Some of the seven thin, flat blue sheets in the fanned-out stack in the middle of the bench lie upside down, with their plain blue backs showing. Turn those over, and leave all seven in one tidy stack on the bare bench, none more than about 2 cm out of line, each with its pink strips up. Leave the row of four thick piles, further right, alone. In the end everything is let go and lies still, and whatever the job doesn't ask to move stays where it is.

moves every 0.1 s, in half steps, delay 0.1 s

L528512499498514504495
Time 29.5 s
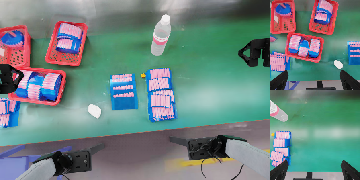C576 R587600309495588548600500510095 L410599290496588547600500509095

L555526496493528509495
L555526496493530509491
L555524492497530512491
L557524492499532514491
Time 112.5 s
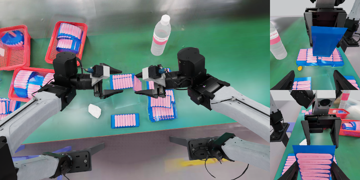C576 R498632290408539495495500600056 L487636299595530509509502400072

R499570434499500436500 L456570497480496578500
R494566441503502438500 L464580494476496576500
R486564446503504438500 L474590495474496572500
R481570452503506438500 L482588502477496568500
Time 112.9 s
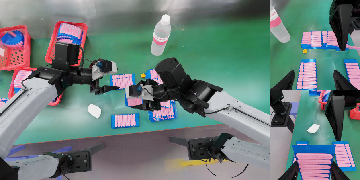C576 R494639279422562493491501600056 L483640301582557511511503401072

R495558471501508454500 L480566502483496550500
R497558474501512454500 L483558508485496549500
R491556471501512454500 L485558512485494551500
R486542478500510464500 L491548513488496541500
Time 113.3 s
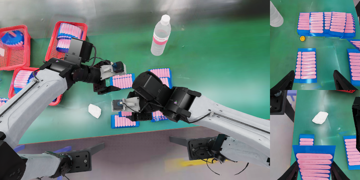C576 R489648272442581495491500600056 L484649303563578508511501401072

R485548470498508460500 L491554511487494545500
R491554475499510454500 L489560511485492551500
R483560474500510446500 L494564517484490557500
R489564469500508446500 L493566511484490557500
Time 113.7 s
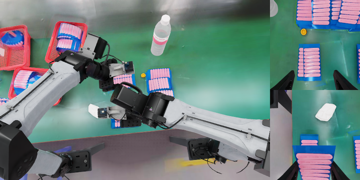C576 R482656266460592497491499600056 L487655307545589506510502401072

R510552479499508456500 L481556504485490547500
R523544490498510458500 L474552501485488545500
R526538497500508460500 L474546501487490543500
R519536496500506462500 L480546500488490541500
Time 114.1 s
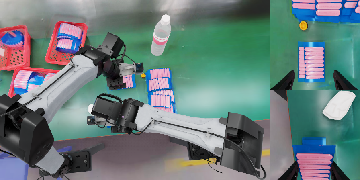C576 R480662264479598500493499600056 L487661309527596505512502401072

R523534490497506468500 L481542494488492535500
R529522491497506476500 L477538492487492531500
R529510495496506483500 L475534493487492531500
R522504498495504489500 L478534496489492529500
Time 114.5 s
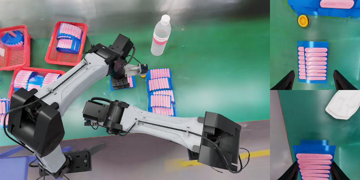C576 R480666263489599500493499600056 L488665309515599505513503401072

R516504498495504493500 L481536492489494531500
R516506498495504493500 L479536488489494531500
R516508498495504493500 L477532490487494527500
R516506498495504493500 L475526489488494521500
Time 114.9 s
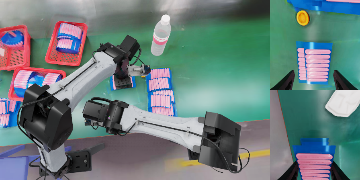C576 R480666263490599500493499600056 L488668310505600504513503401072

R514508497495504493500 L475520491490494515500
R514508497494502495500 L477516490491494513500
R514506497494502495500 L479516490491496511500
R514506497494502495500 L481516490489496511500
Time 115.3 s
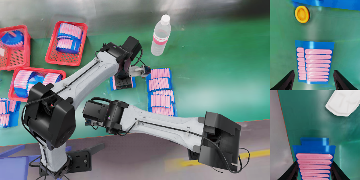C576 R481666263490600500493499600056 L488668310502600504514504401072

R514508497494502495500 L483516490489496509500
R514508497494502495500 L483516490489496509500
R514508497494502495500 L483518490491496509500
R514508497494504495500 L483518490489496509500
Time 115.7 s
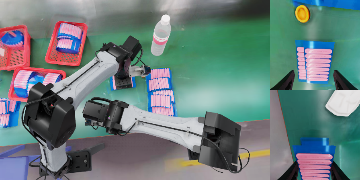C576 R481666263490600500493499600056 L487668310502600504514503401072

R514506497496504496500 L483518490489496509500
R514506499496502496500 L483518490489496509500
R514506499496502496500 L483518490491496509500
R514508499496502496500 L483518490491496509500
R514508499496502496500 L483516490491496509500
R514506499496502496500 L485512492491498507500
R514506499496502496500 L485512492493498507500
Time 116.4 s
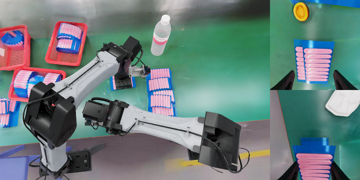C576 R481666263490600500493499600056 L487669309501600502515502401072

R514508499496502496500 L487510493493498507500
R514508499496502496500 L487510493493498505500
R514506499496502496500 L487510493493498505500
R514506499496502496500 L486510495493498505500
R514506499496502496500 L487510493493498505500
R514506499496502496500 L487510493493498505500
R514508499496502496500 L489510493493498505500
R514508499497502494500 L487510493493498505500
R512506497496502496500 L486510495493498505500
R510506497 L486510495493498505500
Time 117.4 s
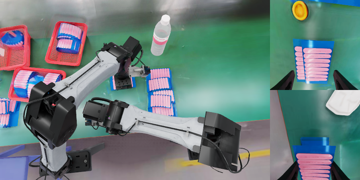C576 R481666263491600500493499600056 L487669309501600502515502401072

R510506499 L489510493493498505500
R510506497 L489510493493498505500
R512520497 L485520490493502505500
R514534497 L483528488491504507500
R512534499 L483538488491504507500
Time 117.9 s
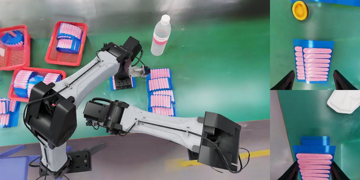C576 R482668263492600500493500600056 L487669309501600502515502401072

R504524500 L483546488491504507500
R496514502498502502517 L483552490491502505500
R498512500498502500517 L485550492493502505500
R502506498498502500511 L489544493494502503500
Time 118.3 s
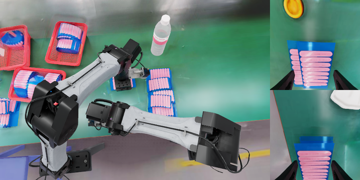C576 R483670263492600500493500600071 L486673308500600501514501401072

R502500498 L491538493494502503500
R502478500 L489534493493502505495
R502458500 L487534491493502505495
R526440503497502506500 L487534491493502505491
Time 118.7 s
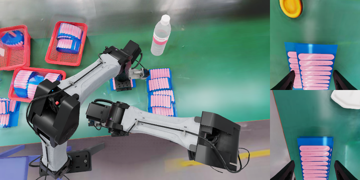C576 R483669262493600500493500600072 L486674309500600502514502401068

R548430503497502514500 L487536489491502505491
R570424501498502520500 L487536487489502505491
R550440503498500520500 L488536483488502503491
R542448506498498522500 L488534481488502503491
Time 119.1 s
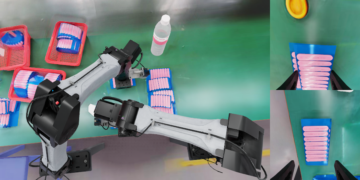C576 R493659263488599500496500600072 L486674310499600504514504401057

R547458509496496522500 L488534481488502503491
R567458511495498524500 L488534479485502504495
R547458511496498522500 L488534479485502504495
R541456512497496524500 L488524479485502504495
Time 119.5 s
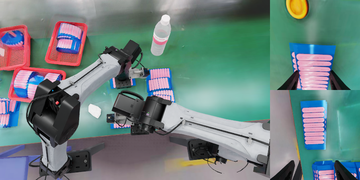C576 R503654265481598499497500600072 L486674310499600504514504401056

R544462517497494526500 L488514481488502503506
R566464519495494526500 L488504481488502503500
R547466515498494522500 L488504481488502503500
R543464515498492522500 L490482481488502503500
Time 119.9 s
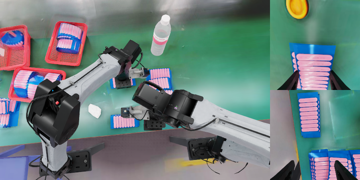C576 R512649270471596500499500600072 L486674310499600504514504401056

R548472517496490522500 L490462481488502503500
R566474521495492524500 L490444483490502503500
R571470532497492528500 L490442477492504503500
R565472529497488530500 L489444467492504501500
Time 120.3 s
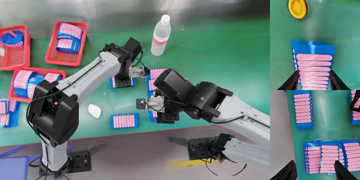C576 R522646276462592500500500600072 L486670309498600501514501401056

R558478524495486528500 L490446463494504501500
R554484526495484528500 L496448443496506500500
R551484528497482532500 L500456424496506500500
R542486525497484530500 L498468419494504501500
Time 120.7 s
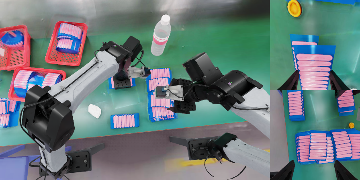C576 R532643283453588500501501600072 L486664305499600501512501401056

R517490506497484524500 L499476417
R497492488496482516500 L499484413496500500500
R486490482499486514500 L498490409
R489490487497490510500 L504490410
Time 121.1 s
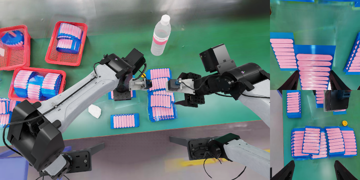C576 R537643287446584498497500600072 L487661289497600499508499400056

R491492489497494510500 L507492414500498498500
R493492489497496508500 L505498416
R493492491497496508500 L504502426
R493492491497496508500 L502504440500496498500
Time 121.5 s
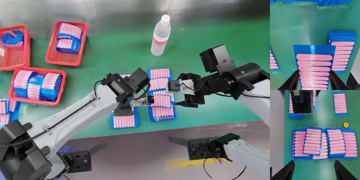C576 R537643287446584498496500600072 L488661276497600499505499400056

R493492491497498508500 L501506452
R493492491497498508500 L500504460
R493492491497498508500 L499502468
R493492491497498508500 L497504476
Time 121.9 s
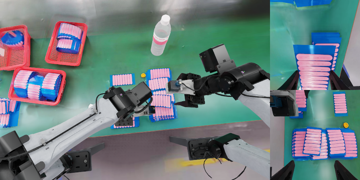C576 R537643287446584497496500600072 L489663269498600500505500400056

R493492491497498508500 L496506479
R493492491497498508500 L496506481498498498500
R493492491497498508500 L496506481
R493492491497498508500 L496506481
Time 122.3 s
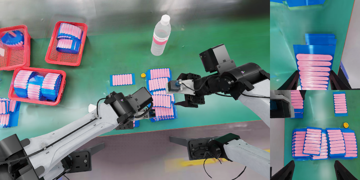C576 R536643286445584497495500600072 L489664266498600500506500400056

R495494493497498506500 L496504483
R497496494 L495502487
R498496496 L495498491
R498498496 L495496493
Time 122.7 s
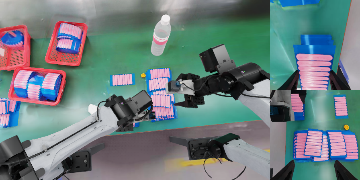C576 R536642286444582496495501600072 L489665265498600500506500400056

L495496493
L493496493
L493496493
L493496493
L493496491
L493496491
L493496493
L493496493
L493496493
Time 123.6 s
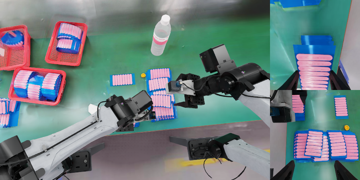C576 R536642286443582496495501600072 L490665265499600500506500400056

L493496493
L493496493
L493496493
L492498495
L492500495
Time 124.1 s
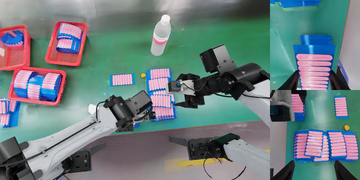C576 R536642286443582496495501600072 L490665265500600500506500400056

L492500495
L494500495
L494500497
L494500497
L494500497
L494500497
L494500497
L494500497
L494500497
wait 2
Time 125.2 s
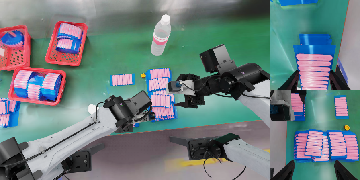C576 R536642286443582496495501600072 L489665264499600500506500400056

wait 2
L502520500
L504540500
L506540503
L509534507
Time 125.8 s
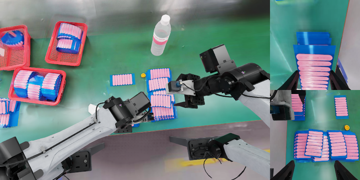C576 R536642286443582496495501600072 L488667263498600499506499400056

L511524509502500498516
L509520507500500500516
L508512505500500500511
L506506505
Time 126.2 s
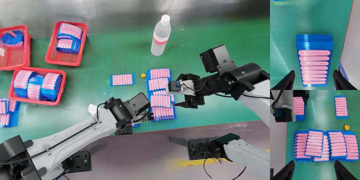C576 R536642286443582496495501600072 L489669264499600500506500400071

L506484505
L506464505
L506456519
L506456535
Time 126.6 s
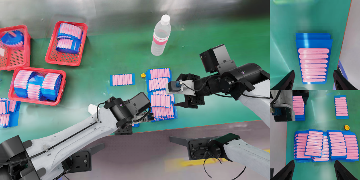C576 R536642286443582496495501600072 L489666264498600499506499400071

L500468558
L492480580
L492494574
L492508576495506506500
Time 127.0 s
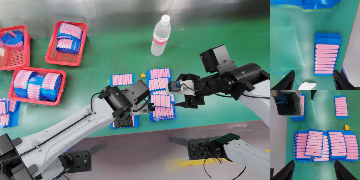C576 R536642286443582496495501600072 L489660275501600501510501401071

L492514576495508506500
L493512590498506504500
L495512570498506504500
L495514568498508504500
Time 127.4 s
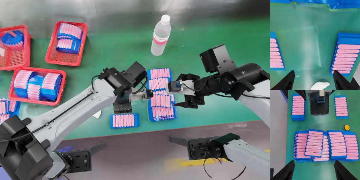C576 R536642286443582496495501600072 L487661287500600500511500401071

L494518572498508504500
L491522589498506504500
L490522571498506504500
L491526563498506504500
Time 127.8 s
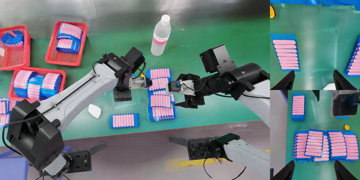C576 R536642286443582496495501600072 L487662299500600500511500401071

L493528552496508504500
L494528556498506504500
L490530553498504504500
L492526539498504504500
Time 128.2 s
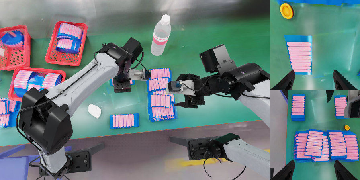C576 R536642286443582496495501600072 L486664306500600500510500400071

L495526530498506504500
L495528524498506504500
L493530523498504504500
L493532523
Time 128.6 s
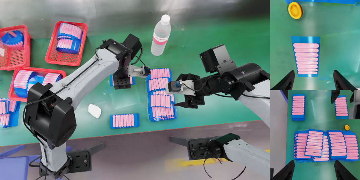C576 R536642286443582496495501600072 L486666309499600499509499400071

L493530525
L495530526
L495528526
L498524522
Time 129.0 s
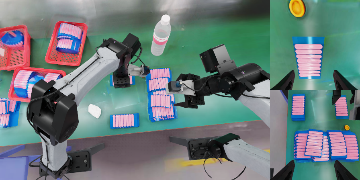C576 R536642286443582496495501600072 L486668310499600498509498400071

L498522520
L500518518
L498518516
L498518516
L498518516
L498518516
L498518516
L498518516
L498518516
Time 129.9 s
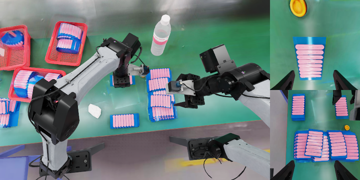C576 R536642286443582496495501600072 L485668311499600498509498400071

L498516516
L499510512
L499504510
L499504508
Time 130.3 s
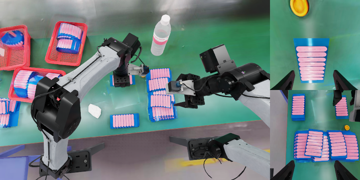C576 R536642285443582496495501600072 L485670312499600498508498400071

L499504506
L499504508
L499504506
L499504506
L499504506
L499504506
L499504506
L499504506
L500504504
L500502504
L500502502
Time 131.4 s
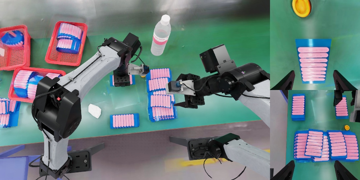C576 R536642286443582496495501600072 L485671312498600498508499400071

hold
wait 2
L498508502500500498500
L496516502
L496524502
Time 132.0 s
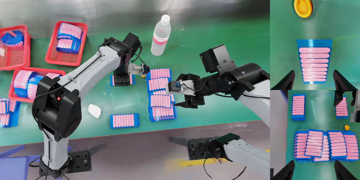C576 R536642285443582496495501600072 L486671313499600500508500400071

L496532496
L497534492
L497534490
L497530490
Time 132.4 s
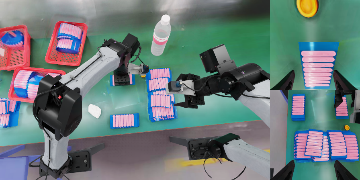C576 R536642285443582496495501600072 L485674314499600500508500400071

L499526492
L497524490496502500495
L497526490496502500495
L497526488496500500491
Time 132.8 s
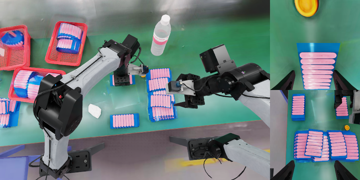C576 R536642285443582496495501600072 L485675314499600500507500400067

L497528488496500500491
L497526488496500500491
L497526488496500502491
L495514487496500502491
